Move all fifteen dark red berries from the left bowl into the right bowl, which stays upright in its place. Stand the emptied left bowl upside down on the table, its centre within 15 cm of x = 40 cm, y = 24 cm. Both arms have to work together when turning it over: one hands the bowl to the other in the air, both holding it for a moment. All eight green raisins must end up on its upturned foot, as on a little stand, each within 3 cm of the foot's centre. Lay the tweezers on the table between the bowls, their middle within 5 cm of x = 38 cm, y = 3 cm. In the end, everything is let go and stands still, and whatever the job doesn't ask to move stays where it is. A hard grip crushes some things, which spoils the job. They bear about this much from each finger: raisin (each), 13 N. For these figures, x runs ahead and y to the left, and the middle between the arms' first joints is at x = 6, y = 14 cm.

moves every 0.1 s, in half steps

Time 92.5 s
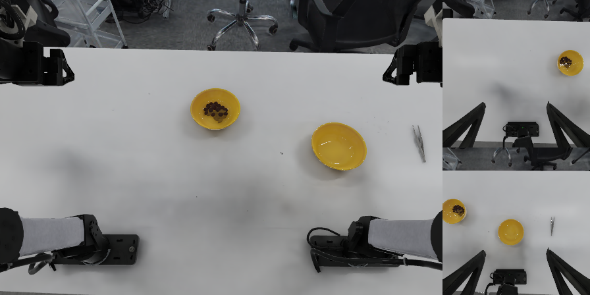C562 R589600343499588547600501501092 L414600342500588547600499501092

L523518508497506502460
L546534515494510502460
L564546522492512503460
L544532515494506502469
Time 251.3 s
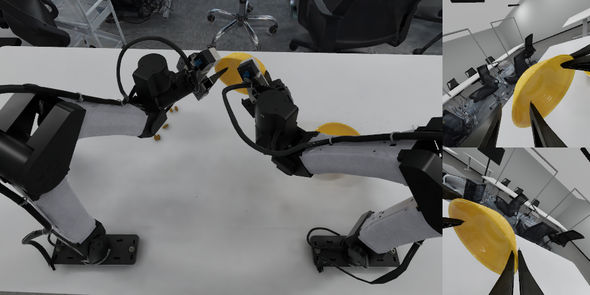C562 R525622368503508600584446501003 L498623377575504566557545432040

L506506518496494501500
L501506514496494501500
L497506510
L496504508
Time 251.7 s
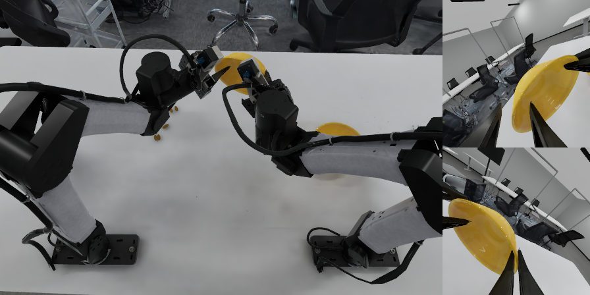C562 R525622368503508600584446501003 L500623378575504566558545432040

L496504508
L496506508
L495506506
L496506505
L498502504
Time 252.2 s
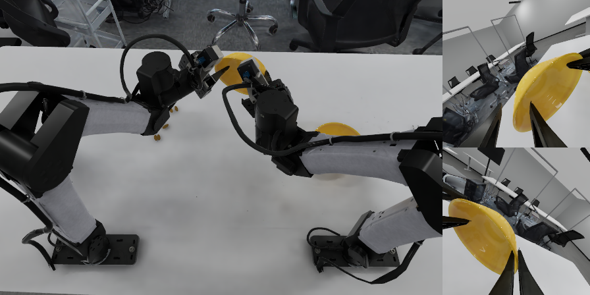C562 R525622368503508600584446501003 L499624379574505567559545432040

hold
hold
hold
L500500500499502498460
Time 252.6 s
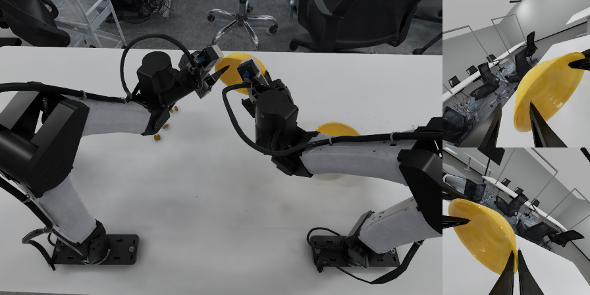C562 R525622368503508600584446501003 L499624379573505568559544433027

L500500500500502500460
L500500500500502500486
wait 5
L502498496
L502498496
L502498496
L502498496
L502498496
L502498496
hold
hold
hold
hold
R500500500500500500537
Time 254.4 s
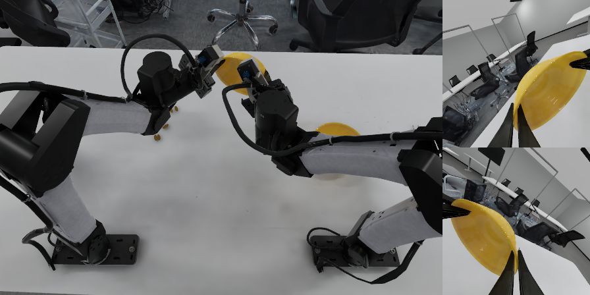C562 R524622368503508600585447502003 L499624380573505568559544433003

R500500500500500500537
R500500500500500500522
L493500508500494500497
L492500509500492500497
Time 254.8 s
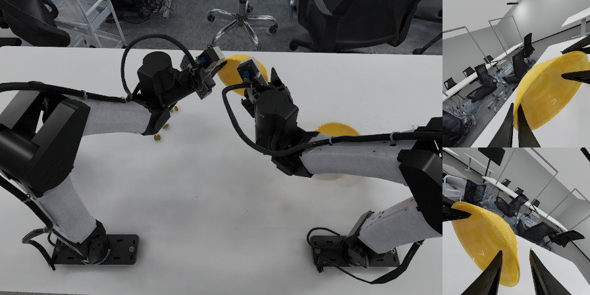C562 R524622368503508600585447502039 L500624378576505565557544430003

L492498509500492500497
R500498470 L493498508500494500497
R500496440 L494498505
R506496418497502500500 L495498504
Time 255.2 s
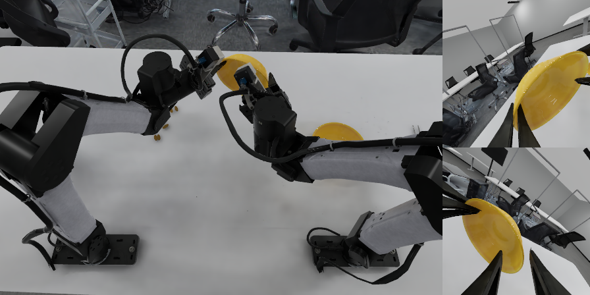C562 R522623362501509600583445505039 L500625379575506566558544431003

R544494432492508506500
R577498453487514512500
R577498470489516518500
R581500485487516522500 L498502494508498507497
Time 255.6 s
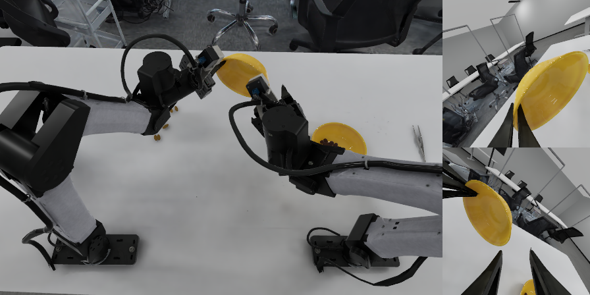C562 R530623354503517598582443507039 L500625379574506567558544431003

R587510493482518523500 L496506488515498516497
R592510496481516524500 L494512482520498523497
R556502498489510526500 L492512483517498520497
R552504499488506524500 L494516479518500524497
